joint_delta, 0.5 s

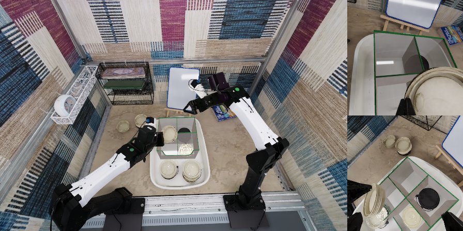R joints 25 103 121 -66 -29 -3, 376 -48 343, 32 68 -66, 69 -64 -33, 92. L joints -38 63 47 -18 -11 -30, 299 115 217, 75 -36 -56, -19 -92 34, 1. Camera -138 43 891, 64 0 -77, -3 -100 -2

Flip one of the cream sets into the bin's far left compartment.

R536542507568535537501 L558637451969544462499
